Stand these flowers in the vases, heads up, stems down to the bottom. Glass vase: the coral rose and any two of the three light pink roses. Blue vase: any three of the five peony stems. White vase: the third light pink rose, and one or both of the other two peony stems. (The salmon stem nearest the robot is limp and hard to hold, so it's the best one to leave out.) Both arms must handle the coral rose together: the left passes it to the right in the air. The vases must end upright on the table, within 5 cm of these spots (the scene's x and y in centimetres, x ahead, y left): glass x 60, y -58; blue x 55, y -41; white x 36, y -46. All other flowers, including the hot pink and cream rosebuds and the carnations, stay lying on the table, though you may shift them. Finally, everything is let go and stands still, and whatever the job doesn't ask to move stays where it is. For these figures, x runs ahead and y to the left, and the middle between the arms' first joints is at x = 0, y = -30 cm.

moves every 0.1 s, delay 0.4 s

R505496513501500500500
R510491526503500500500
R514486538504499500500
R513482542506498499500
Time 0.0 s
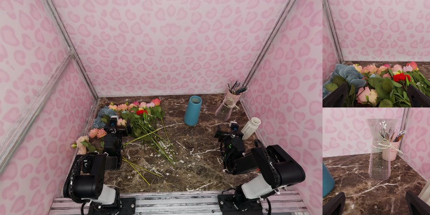C551 R595688367519513597598498481092 L440674372496501600600503504092

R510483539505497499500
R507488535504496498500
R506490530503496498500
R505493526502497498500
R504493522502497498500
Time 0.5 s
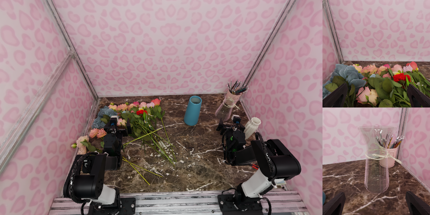C551 R600684376521510597598500478092 L440674372496501600600503504092

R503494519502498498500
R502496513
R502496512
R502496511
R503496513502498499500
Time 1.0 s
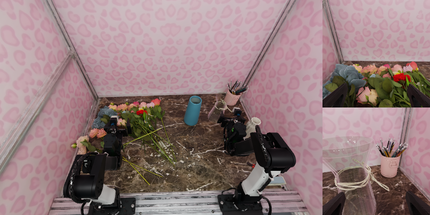C551 R603681388520506598598500480092 L440674372496501600600503504092

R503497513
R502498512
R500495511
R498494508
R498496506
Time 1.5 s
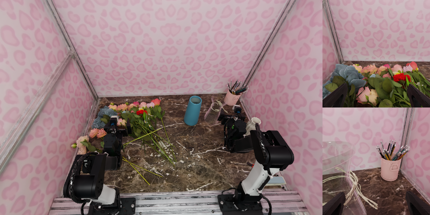C551 R604681392519505598598500481092 L440674372496501600600503504092

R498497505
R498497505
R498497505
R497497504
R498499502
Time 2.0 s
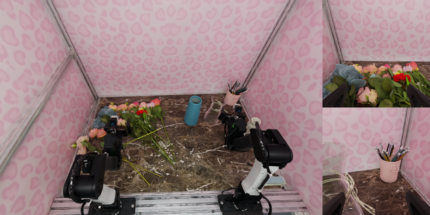C551 R605680394519504598598500481092 L440674372496501600600503504092

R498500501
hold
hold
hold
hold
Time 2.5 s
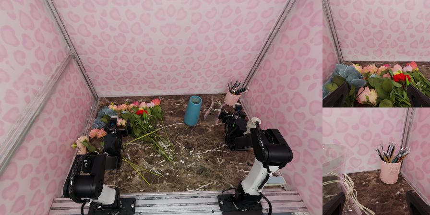C551 R605680395519504598598500481092 L440674372496501600600503504092

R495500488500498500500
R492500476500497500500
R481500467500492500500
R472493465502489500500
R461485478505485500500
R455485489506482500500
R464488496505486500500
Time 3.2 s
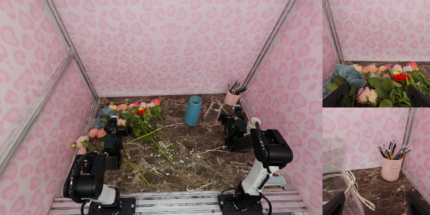C551 R604683391516507599599499484092 L440674372496501600600503504092

R475491506503490500500
R484493516502494500500
R490493527502497500500
R494498529
R497502522
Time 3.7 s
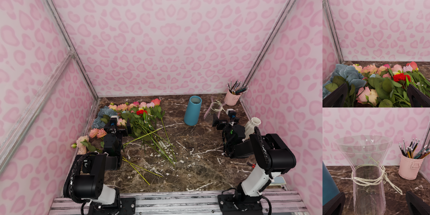C551 R590681386496505600600500504092 L440674372496501600600503504092

R499504517
R499503515
R499503514
R499502512
R499502509
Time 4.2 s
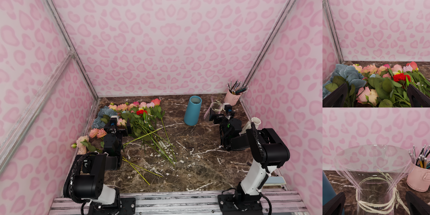C551 R586679395491502600600499509092 L440674372496501600600503504092

R499502506
R499502506
R500502507
R500501508
R500501507
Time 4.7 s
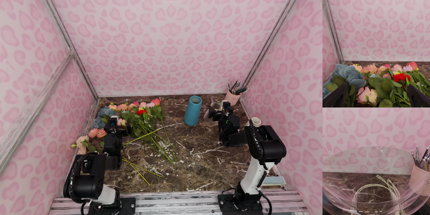C551 R586679400491503600600499509092 L440674372496501600600503504092

R500501504
R500502501
R500502500499502500460
R500502500499502500460
R501501500499502500475
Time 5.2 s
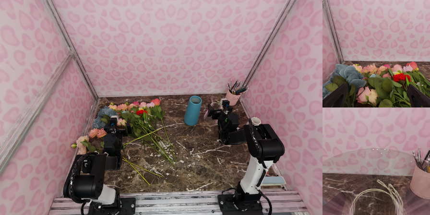C551 R585679403490503600600499510092 L440674372496501600600503504092

R501501500499501500484
R501501500499501500484
R500501500499501500484
hold
hold
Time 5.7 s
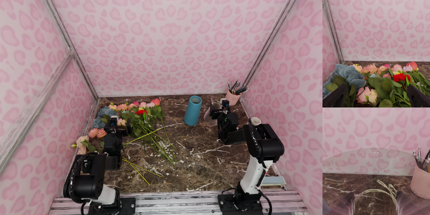C551 R585679404491503600600499509065 L440674372496501600600503504092

hold
hold
hold
hold
hold
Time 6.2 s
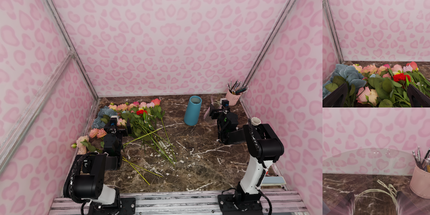C551 R585679404492503600600499508065 L440674372496501600600503504092

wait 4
R501490499
R501480499
R501466501
R500453505
R500454521506501501490
R499454535510502501490
R499454541514503501490
R500455546517503501490
R500456547518503501490
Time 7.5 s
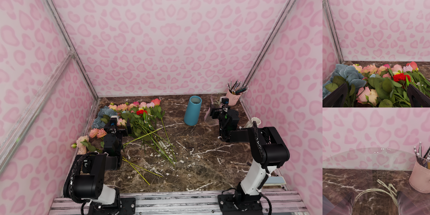C551 R585679403492513599600499508065 L440674372496501600600503504092

R501456547517504501490
R501462538517503501490
R502468528517503501490
R502475517516502502490
R502480511516502501490
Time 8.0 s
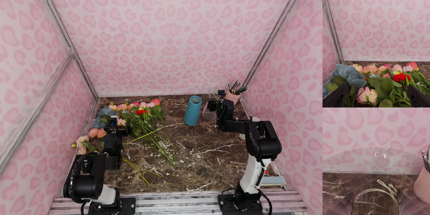C551 R583679419494519598600499506065 L440674372496501600600503504092

R502482507514501501490
R502486506513501501490
R502489505511501501490
R502491504511501501490
R502494503510500501490
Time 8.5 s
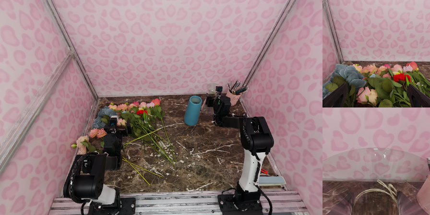C551 R583679426496515599600499504065 L440674372496501600600503504092

R502494503509500501490
R502497502508500501490
R502500502507500501490
R502500501506500501490
R502499501506500501490
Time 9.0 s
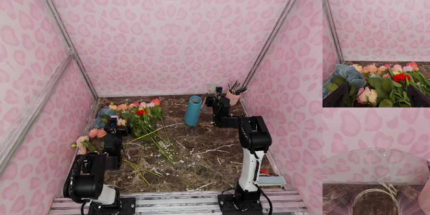C551 R583679427497510599600499504065 L440674372496501600600503504092

R502499501505500501490
R502499501505500501490
R502499501505500501527
R502499501505500501527
R502498500505500501520
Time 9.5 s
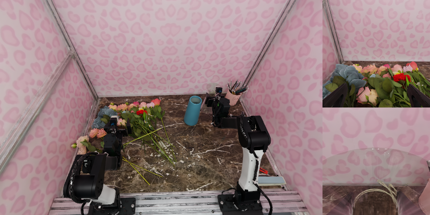C551 R583679427497508600600499504065 L440674372496501600600503504092

R502495500504501501500
R502493499504501501500
R502496499
R502499499
hold
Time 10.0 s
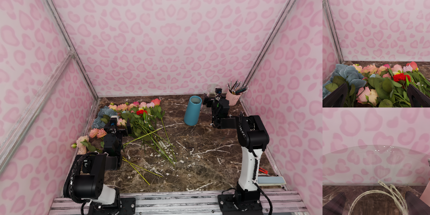C551 R583681428497507600600499503090 L440674372496501600600503504092

R501502500
R501502500
R501502500
R501502500
R500502500
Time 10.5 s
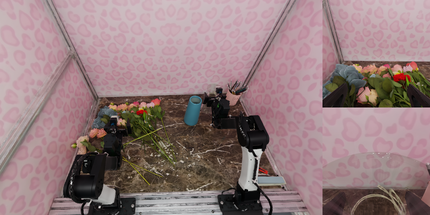C551 R583679427497503600600499503090 L440674372496501600600503504092

R500502500
R500502500
R500502500
R500502500
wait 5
R501501485
R501501471
R501497459
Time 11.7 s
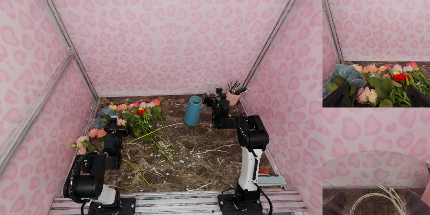C551 R583679427497504600600499503090 L440674372496501600600503504092

R500490456
R500483460505500500500
R502472461508505501500
R503468461508509501500
R502469467508510501500
R507474468507513501500
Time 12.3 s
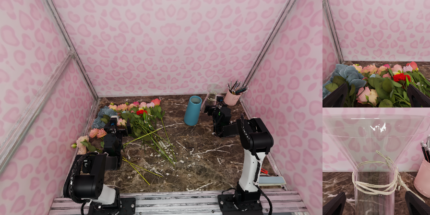C551 R584688414497513599600499503090 L440674372496501600600503504092

R514479466505517502500
R516483469504517502500
R519482468505518502500
R522484468504519502500
R521487469504518502500
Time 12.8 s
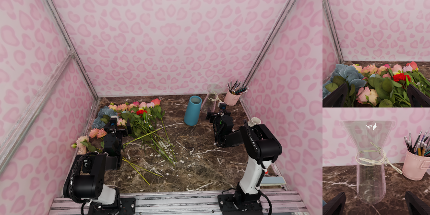C551 R586687400506513599600498494090 L440674372496501600600503504092

R524486469504518502500
R526489468503519502500
R525490470503518502500
R526492470503518502500
R528495469502519502500
